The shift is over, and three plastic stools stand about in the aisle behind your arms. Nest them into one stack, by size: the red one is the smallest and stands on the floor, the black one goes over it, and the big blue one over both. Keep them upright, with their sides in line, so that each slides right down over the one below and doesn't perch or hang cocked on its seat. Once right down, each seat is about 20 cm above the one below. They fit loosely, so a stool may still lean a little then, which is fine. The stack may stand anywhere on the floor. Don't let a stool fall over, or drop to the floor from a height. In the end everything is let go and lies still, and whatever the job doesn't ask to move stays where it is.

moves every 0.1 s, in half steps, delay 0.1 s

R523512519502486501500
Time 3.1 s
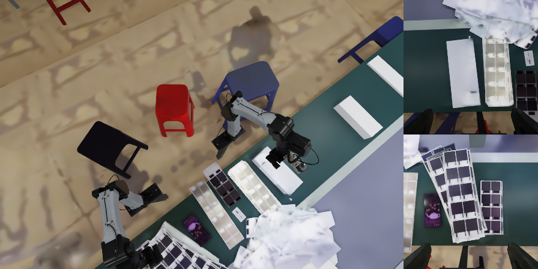C574 R451742182530587461420500440092 L593742287529588463419502441092

R545524537505472504500
R574542569506450505500
R590548590506436505500
R595552614506424505500
R593552624508420503500
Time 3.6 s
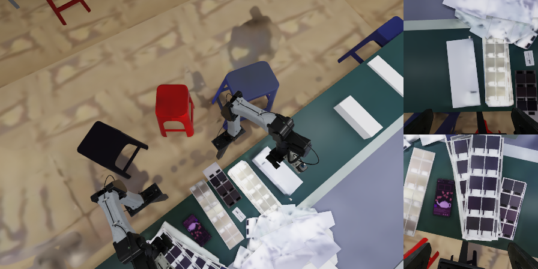C574 R466754196533592479444501417092 L593742287529588463419502441092

R581554633506418502500
R570556638506418502500
R557556643506416502500
R547556646506416502500
R535556649506416502500
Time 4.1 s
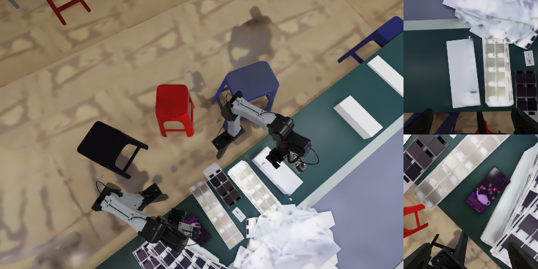C574 R480768225532595504498505400092 L593742287529588463419502441092

R527558650509416501500
R514562651508416503500
R504568651509416504500
R488570652509414504500
R479570651509414504500
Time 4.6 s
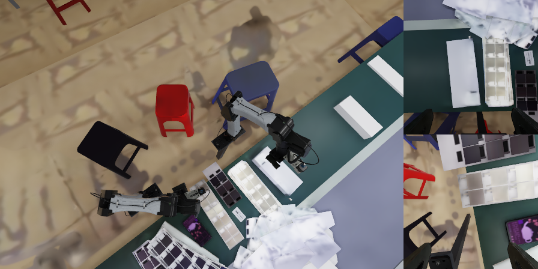C574 R483783256521595523554509416092 L593742287529588463419502441092

R468570650509414504500
R459572648510414503500
R446574646510416503500
R435574643512416504500
R424574638513416502500
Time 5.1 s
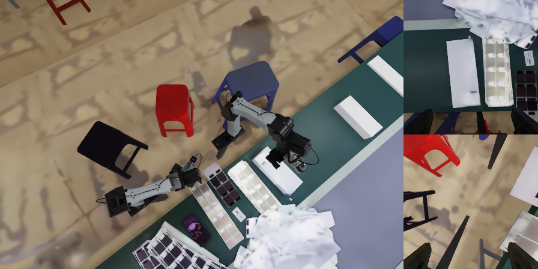C574 R475799287502594534591512461092 L593742287529588463419502441092

R417576635514414501500
R406578629516416502500
R401580623517416500500
R390582613519418501500
R385580607520418500500
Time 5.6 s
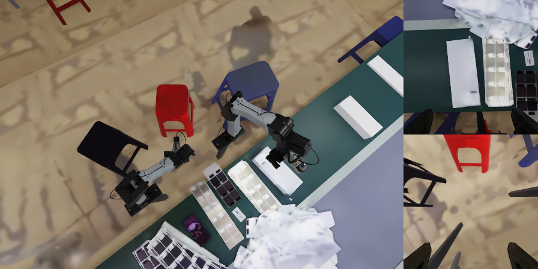C574 R458817314484591538598510518092 L593742287529588463419502441092

R378582599522420501500
R376584593524420500500
R372588585527422500500
R369588578530422500500
R364588572533424499500
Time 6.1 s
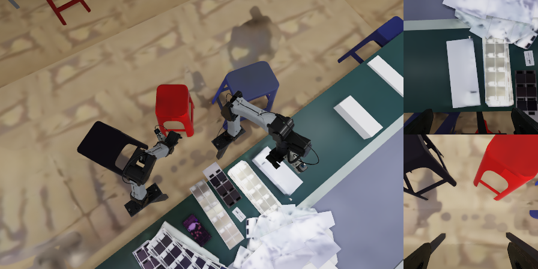C574 R434837334467586539575499566092 L593742287529588463419502441092

R363586569537424500500
R361584565543426499500
R362582563547426500500
R360580549550426499500
R361580538552426500500
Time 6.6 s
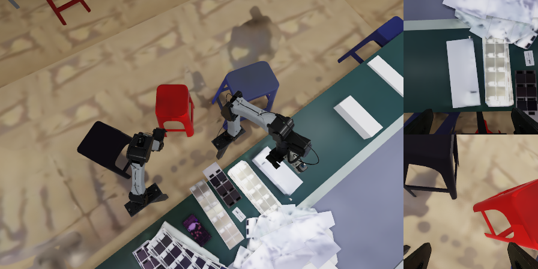C574 R407858346451577541535474590092 L593742287529588463419502441092

R365574523554430500500
R366570514556430501500
R371562500558434502500
R375554491560436502500
R382544478562438503500
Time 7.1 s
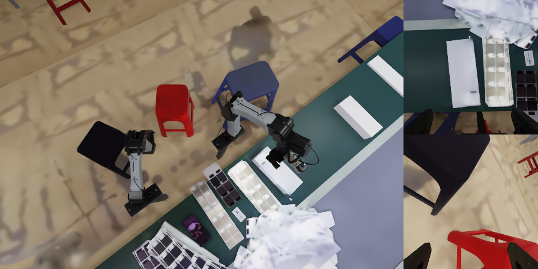C574 R382873348434561544495438578092 L593742287529588463419502441092

R386538469564438504500
R394526462564442504500
R403518457564446504500
R416508456556452504500
R429504458549458504500
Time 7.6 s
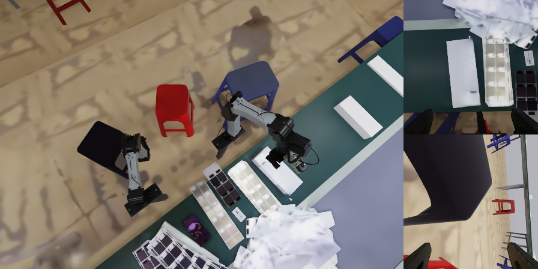C574 R362879342418541540475411539092 L593742287529588463419502441092

R445498467541466505500
R453496473535472506500
R469496482522482504500
R479498487510488503500
R486498495506492502500
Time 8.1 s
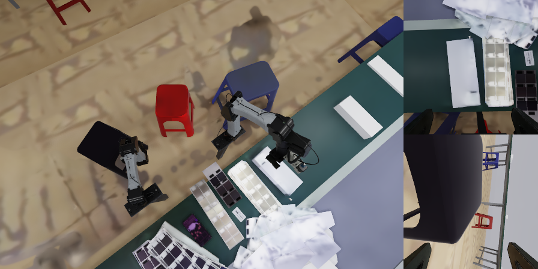C574 R355879337412532535472406518092 L593742287529588463419502441092

R488498496506492502500
R488498496505494504500
R488498496503494502500
R491500496
R495500496
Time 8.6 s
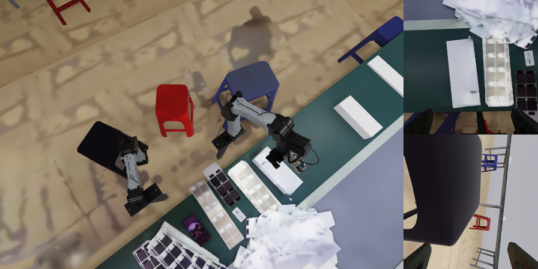C574 R354878337411531534473405515092 L593742287529588463419502441092

hold
hold
hold
hold
R496522492500498500500
R492542484
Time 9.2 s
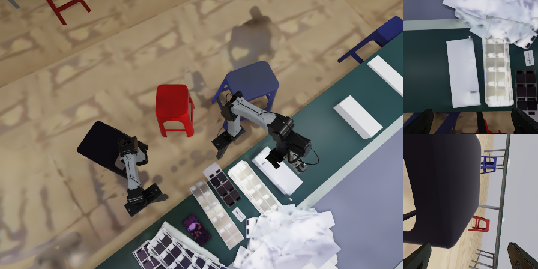C574 R353879337411530533473405514092 L593742287529588463419502441092

R486564475498496499500
R480574473498496499500
R471572486500496500500
R464570496
R450556511500500500500
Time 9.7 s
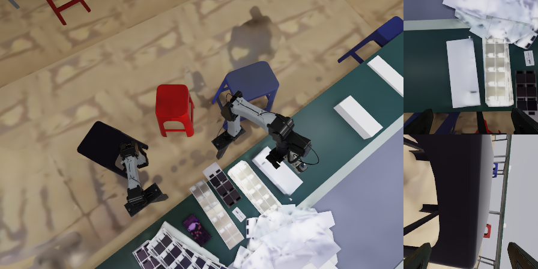C574 R348894331409530528472405512092 L593742287529588463419502441092

R441542524
R439524532500504500500
R444512536498508499500
R458508534497510500500
R467506528497510500500
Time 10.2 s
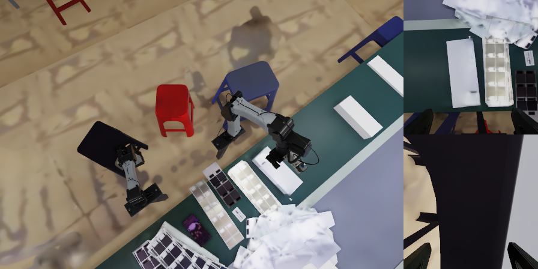C574 R335901334408529524472404510092 L593742287529588463419502441092

R485506521496510499500
R497506515497510498500
R502504514497510498500
R505502514498508499500
R503502512498508499500
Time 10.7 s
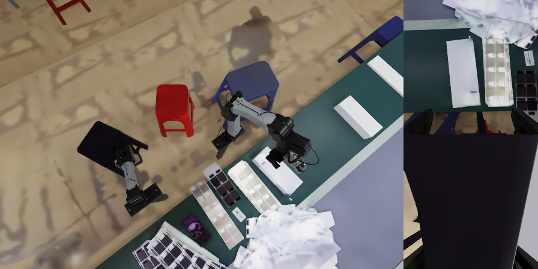C574 R333901335408530525472405511092 L593742287529588463419502441092

R503502512497508500500
R503500510497506500500
R502500507
R502500504
hold
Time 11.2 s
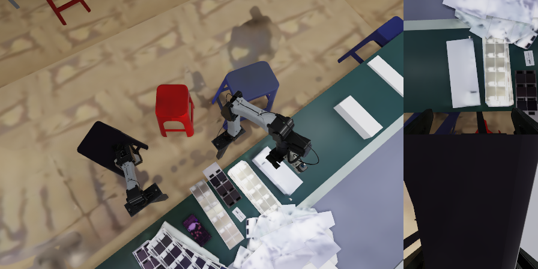C574 R333902336409530528472405513092 L593742287529588463419502441092

hold
R500498503500500500460
R500498503501500498460
R503502500500500497460
R503504500500500497460
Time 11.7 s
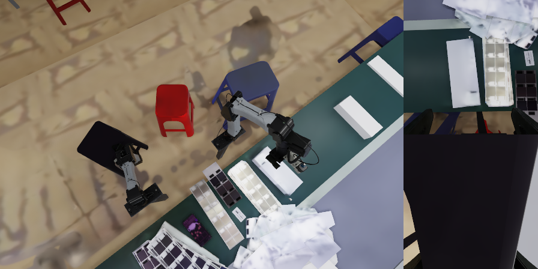C574 R333901336409530528473405512079 L593742287529588463419502441092

R503502500500500497460
R503490500
R502476501
R499454502
R498438503
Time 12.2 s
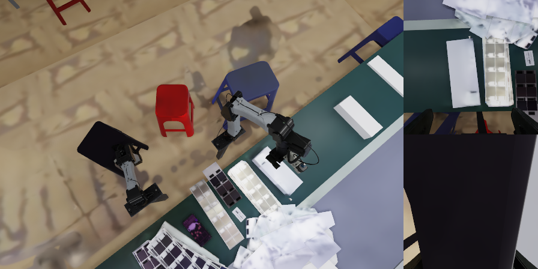C574 R333900335409531527472405515079 L593742287529588463419502441092

R496420509506500502490
R490402517508500506490
R484376525509498509490
R476350532512496511490
R468312544517496520490
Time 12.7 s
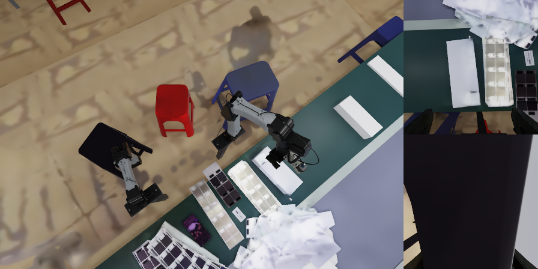C574 R337892331412539527466408519077 L593742287529588463419502441092

R461286553522496528460
R455262561526496539460
R449246567529496546460
R441224574538492550460
R428188589546488553460
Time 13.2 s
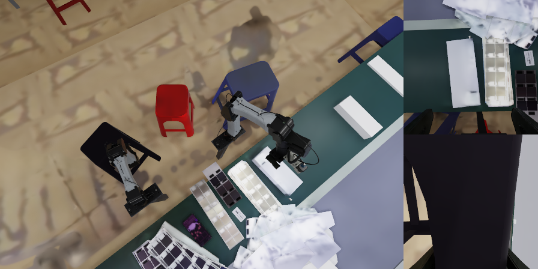C574 R339874331413537533471408527068 L593742287529588463419502441092

R426162602553488556460
R431152601557488554490
R447156590556490553490
R465166578550492547490
R482180569543494539490
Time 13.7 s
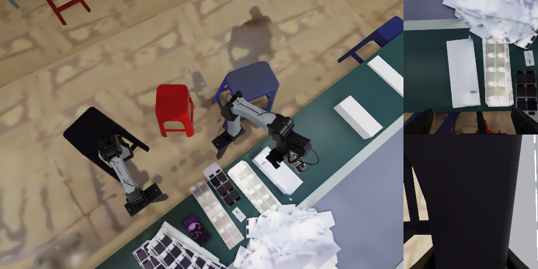C574 R332837345410519540487402517068 L593742287529588463419502441092

R496184564541496532490
R506180559543500529490
R513168557548500530490
R520164554553502529490
R525164550556502528490
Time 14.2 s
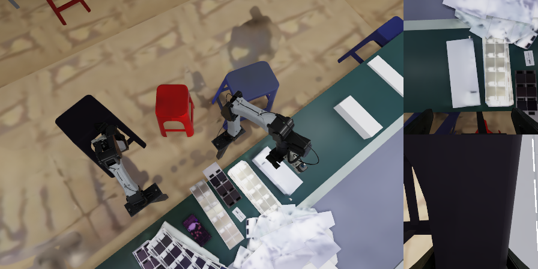C574 R337811355413522544488404524068 L593742287529588463419502441092

R525184543556502528490
R524204535557502527490
R514228528556500526490
R509240521554496524490
R498252516557492527490
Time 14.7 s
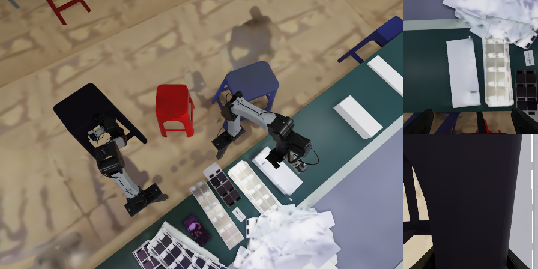C574 R344796360417523552489404526068 L593742287529588463419502441092

R489254515560490526490
R485252514563488529490
R483252513563488529490
R483252513563488529490
R483252513563488529490
R485258511562488528490
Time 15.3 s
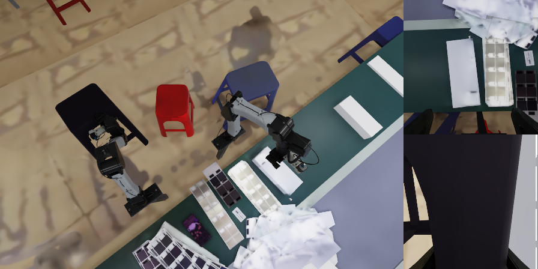C574 R345793361418522552491404526068 L593742287529588463419502441092

R485276507558490525490
R489316502549492518490
R494372498533496512490
R501434498518500506490
R505490504504504501490
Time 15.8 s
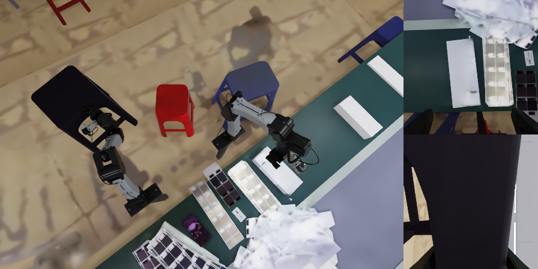C574 R342762362412497547502400497068 L593742287529588463419502441092

R506524512494508498490
R508530513492510497490
R509526514494512498490
R508522513497510498490
R506522512497508498490
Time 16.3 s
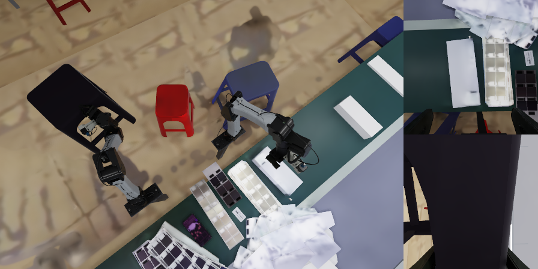C574 R342762362412497548502400499068 L593742287529588463419502441092

R504522505497506498490
R502522501
R498522499
R498522496
R496520495
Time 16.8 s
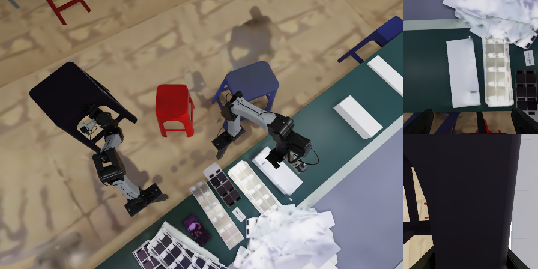C574 R343762363414498552502400499068 L593742287529588463419502441092

R496518495
R497512498
R497506498
R498498496
R496494495
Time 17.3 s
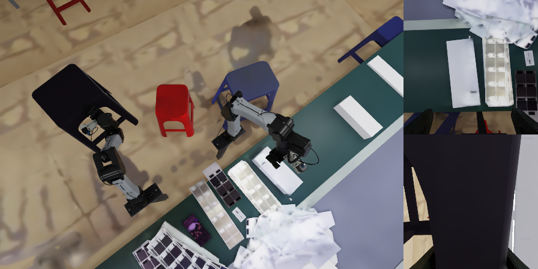C574 R343765363414500552501400501068 L593742287529588463419502441092

R498494496
R513490509502502501490
R529488521502508501490
R555482543502516501490
R578476562502524501490
R609472584503534500490
R626462602503540500490
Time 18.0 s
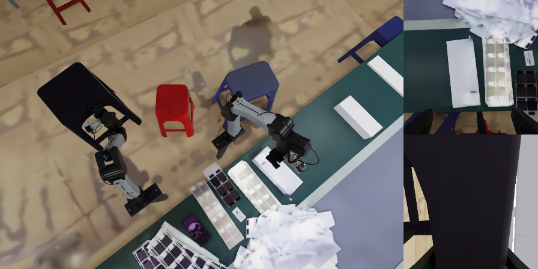C574 R352767368418502557500400503068 L593742287529588463419502441092

R638450610508546499490
R642440614514546501490
R647438607517546500490
R649442598516544499490
R647454587510542500490
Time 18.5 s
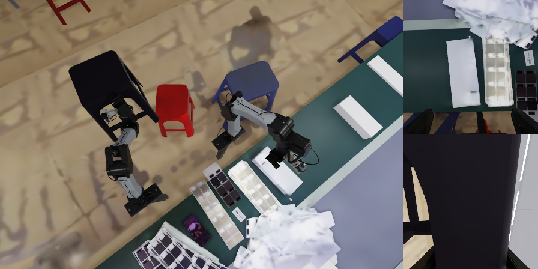C574 R382766387438504579499400504068 L593742287529588463419502441092

R647464580510538500490
R647470573510538500490
R651470568510536500490
R645466559510534500490
R640460552513534499490
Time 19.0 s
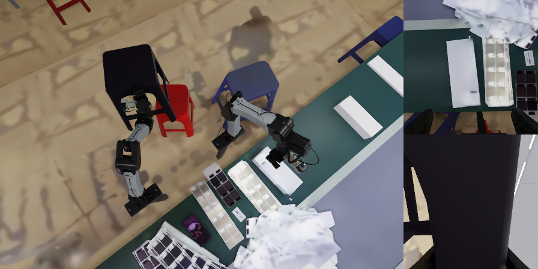C574 R413771399460506592499400506068 L593742287529588463419502441092

R625454542516530499490
R612452537516526499490
R594448531514516498490
R579446528515508496490
R558442522515500496490
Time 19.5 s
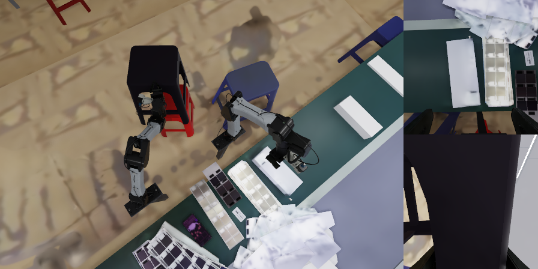C574 R437775404478507597500400507068 L593742287529588463419502441092

R543440519517496497490
R521438515515492496490
R502436514515490496490
R492436514515490496490
R491434513515492496490
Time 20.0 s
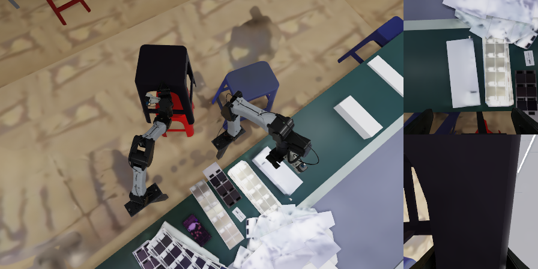C574 R444776405480506598500400507068 L593742287529588463419502441092

R492436514514492498490
R495436514514494498490
R497440510514496498490
R500450507511498498490
R500470503507500500490
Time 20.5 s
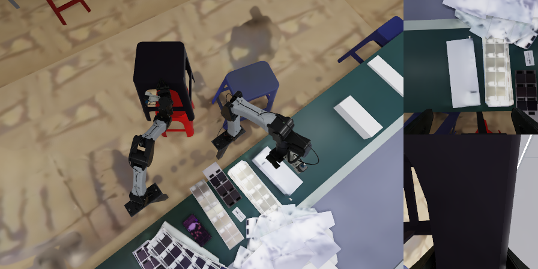C574 R443770407476502597499400502068 L593742287529588463419502441092

R500484500
R501492498
R501494498
R501494498
R502510497
